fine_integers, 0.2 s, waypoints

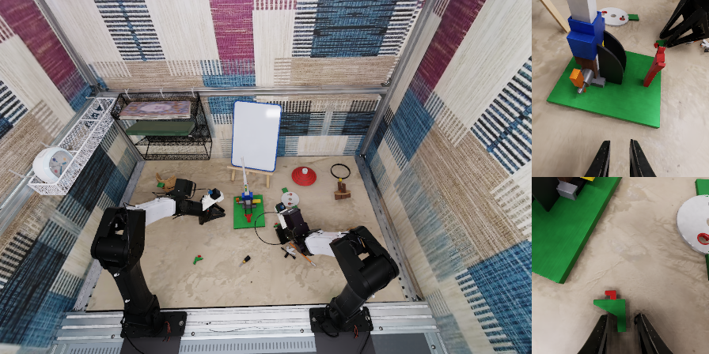R 332 -133 13, 59 30 -75, 44 -90 -1, 24. L 383 115 59, 15 -80 -58, -97 -25 9, 19. Camera -107 -65 902, 62 -1 -78, -2 -100 -1
33233,-13282,1326,-27209,-6330,-10242,2369,38265,11477,5943,18823,-13929,8882,1897

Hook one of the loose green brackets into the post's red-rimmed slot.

33389,-13134,773,-27336,-6530,-9983,0,35965,13315,7368,21410,-12172,9481,1932
